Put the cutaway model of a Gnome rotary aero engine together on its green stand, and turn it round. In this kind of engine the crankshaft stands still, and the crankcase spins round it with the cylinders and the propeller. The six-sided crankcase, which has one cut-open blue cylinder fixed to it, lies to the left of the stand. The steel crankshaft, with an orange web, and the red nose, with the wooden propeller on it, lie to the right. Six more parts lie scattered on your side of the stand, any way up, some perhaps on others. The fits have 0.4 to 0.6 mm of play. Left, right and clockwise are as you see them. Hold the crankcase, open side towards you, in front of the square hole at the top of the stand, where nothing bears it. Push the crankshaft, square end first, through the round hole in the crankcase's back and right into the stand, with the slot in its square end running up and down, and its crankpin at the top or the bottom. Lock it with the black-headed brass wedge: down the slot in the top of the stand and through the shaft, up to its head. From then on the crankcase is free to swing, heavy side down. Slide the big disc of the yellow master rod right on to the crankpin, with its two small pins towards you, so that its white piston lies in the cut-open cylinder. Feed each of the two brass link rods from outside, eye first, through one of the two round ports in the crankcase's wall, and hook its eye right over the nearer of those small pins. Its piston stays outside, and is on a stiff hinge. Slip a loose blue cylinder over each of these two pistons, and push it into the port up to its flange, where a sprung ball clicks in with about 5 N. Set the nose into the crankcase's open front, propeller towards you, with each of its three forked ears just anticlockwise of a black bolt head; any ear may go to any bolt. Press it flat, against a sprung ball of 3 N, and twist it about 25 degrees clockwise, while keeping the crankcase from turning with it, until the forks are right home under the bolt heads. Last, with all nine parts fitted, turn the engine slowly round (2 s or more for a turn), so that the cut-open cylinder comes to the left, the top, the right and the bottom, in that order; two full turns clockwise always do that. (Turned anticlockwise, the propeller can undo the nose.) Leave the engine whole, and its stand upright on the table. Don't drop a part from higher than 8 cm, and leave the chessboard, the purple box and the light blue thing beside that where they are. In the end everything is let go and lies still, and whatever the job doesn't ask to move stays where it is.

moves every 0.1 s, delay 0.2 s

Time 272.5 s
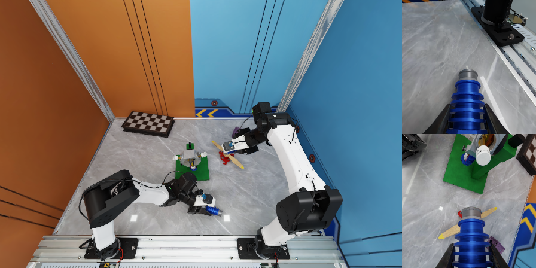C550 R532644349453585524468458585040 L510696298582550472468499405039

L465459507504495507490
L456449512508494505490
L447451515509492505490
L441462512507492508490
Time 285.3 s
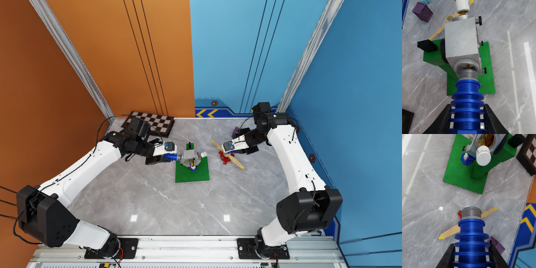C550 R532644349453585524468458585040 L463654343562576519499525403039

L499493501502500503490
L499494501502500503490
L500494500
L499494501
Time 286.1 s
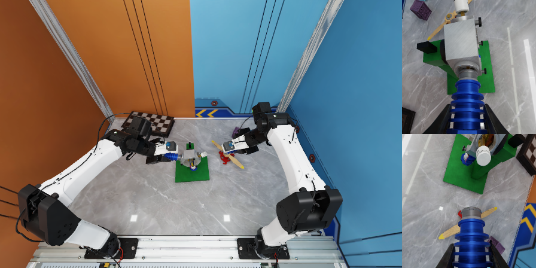C550 R532644349453585524468458585040 L463654343560578519498525403039

L499496501
L499498501
hold
hold
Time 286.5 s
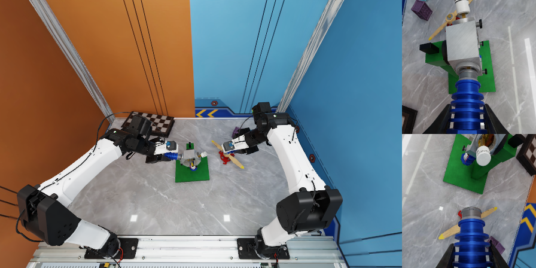C550 R532644349453585524468458585040 L463652344559578520498526403039

hold
L501499500
L502499500
L502500500
L503500500
L503500501500501500490
L504501501
L504501501
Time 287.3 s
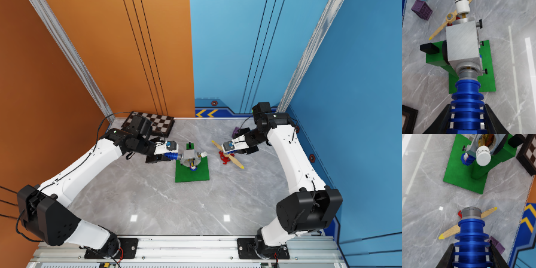C550 R532644349453585524468458585040 L463652344559579520498526403039

L505503500499501499490
L504502500
L503502500
L503501500
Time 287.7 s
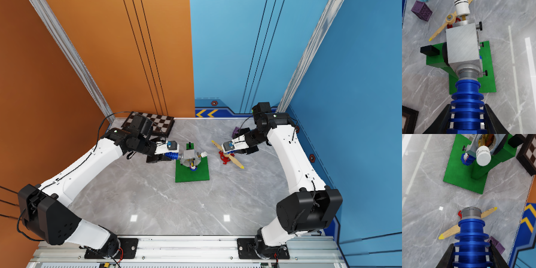C550 R532644349453585524468458585040 L464652344559579520497526404039

L503501500
L503501500
L503501500
L503501501
L502500500
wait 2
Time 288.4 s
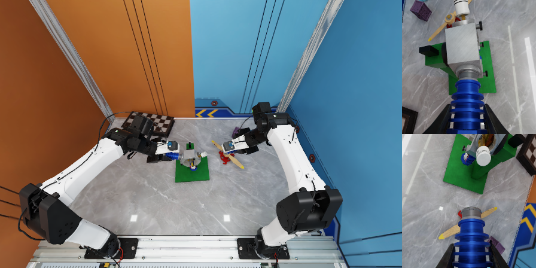C550 R532644349453585524468458585040 L464653344559579519497526403039

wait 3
L504500500
L507500500
L506500500
L507500500500500498490
L508500500500501498490
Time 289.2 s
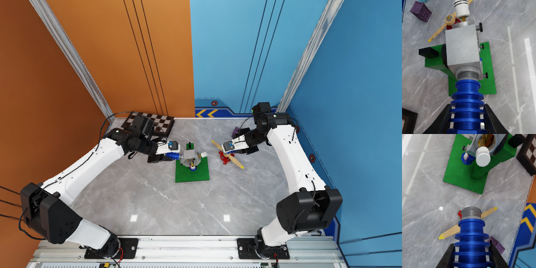C550 R532644349453585524468458585040 L465653344559578519497526403039

L510500499
L511501498500502497490
L510500499500503497490
L511501499500503497490
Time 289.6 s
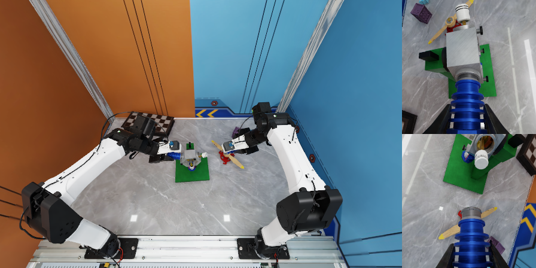C550 R532644349453585524468458585040 L466653344560578519497525403039

L513501498500504496490
L512504497499504496490
L511507496498503497490
L511507496498503497490
L514505496499504497490
L516504497500504497490
L519502497500505497490
L520501498500505498490
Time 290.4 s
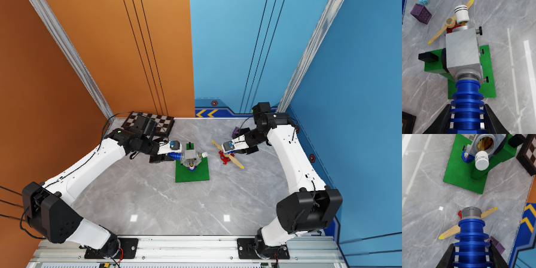C550 R532644349453585524468458585040 L467653344560578519498525403039

L517502498500505497490
L515504499500504497490
L515504499501504496490
L515504498501504496490
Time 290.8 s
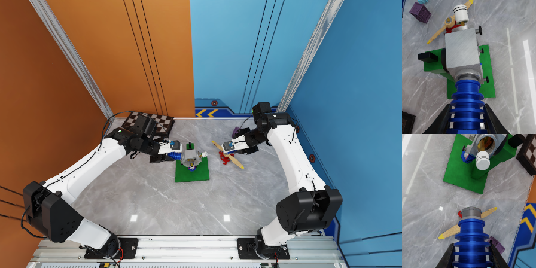C550 R532644349453585524468458585040 L467653344560578518498524403039

L513506498500504498490
L511507498500503499490
L508506500501502500490
L505505501
L503505502501500501490
L500504503
L500504503
L501504503
L501504503
L501504503
L501504503
L501504503
L501504503
L501504503
L501504503
L502504500501499503490
L504503498500499505490
L506502497500499506490
L507500496500500505490
L507497496499500503490
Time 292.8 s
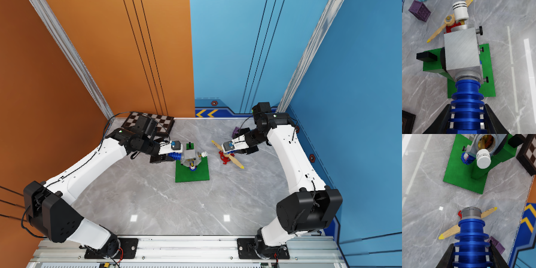C550 R532644349453585524468458585040 L467653344558579519498525403039

L508495496500501501490
L510494496
L512493496500503499490
L514494495500504497490
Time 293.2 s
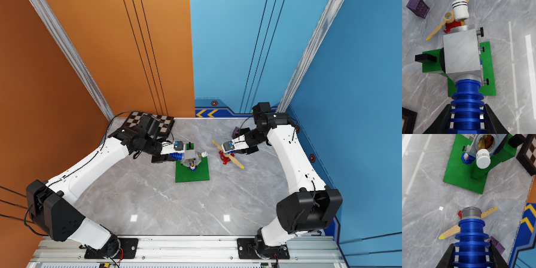C550 R532644349453585524468458585040 L468653344554582520498525403039

L516495495500505495490
L514498494499504496490
L513501492499504496490
L512503491498504497490
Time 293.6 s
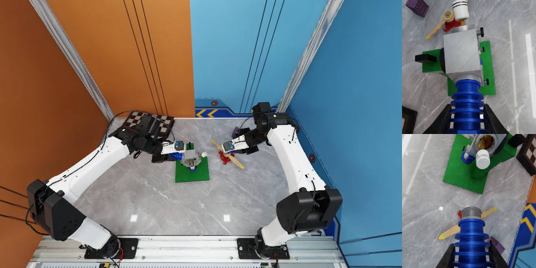C550 R532644349453585524468458585040 L468653344553582520498525403039

L511503491498504497490
L514502492498504497490
L517500493499505497490
L519499493499505497490
L521498494500505497490
L524496495500506497490
L525496495500506497490
L522498495500506496490
L519500495500505494490
L517501496499505493490
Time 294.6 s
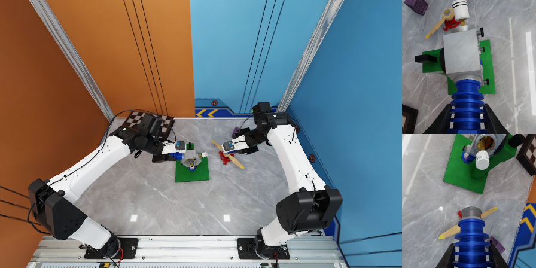C550 R532644349453585524468458585040 L468653344551584520498524403039

L518501495499505493490
L518501495499505493490
L516502495499505494490
L515503495499504495490
L512503496499504496490
L509502496499503497490
L507502497500502498490
L507502497
L504501498500501498490
L501500499500500499490
L501499499
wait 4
R496496504505497499490 L503499500502501495490
R491493508511494498490 L505498501503501491490
R486488508516492498490 L504499501503501490490
R480484506520490497490 L504499502502501489490
R478479504523490497490 L502501500501501491490
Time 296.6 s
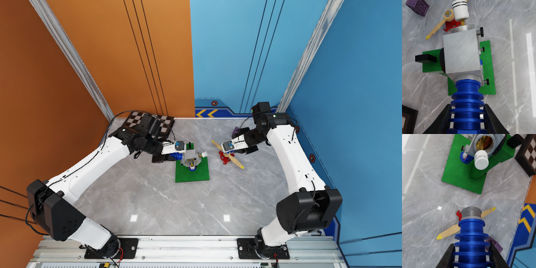C550 R531644350452584525466456583040 L468653344553582520498525403039

R479477506524492498490 L500503499501501492490
R486481507520495498490 L500502499501500495490
R489489506514496498490 L501501499501500496490
R491495504510497498490
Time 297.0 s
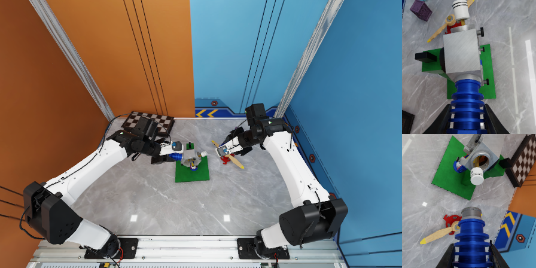C550 R524641349450580533458444571040 L468654344559578520500525403039

R490498501508497498490
R491497500507497498490
R492494500508497499490
R493493500508498499490
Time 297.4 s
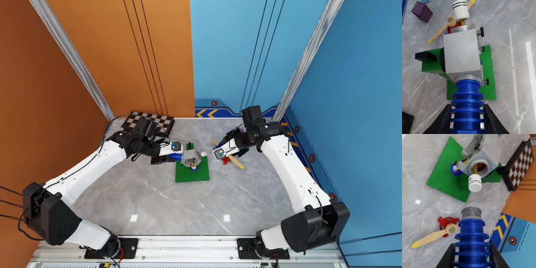C550 R520641348449578535455441567040 L468654344560577520500525403039

R493495499507498499490
R493494500507498499490
R496493502506499499490
R498493503506500499490
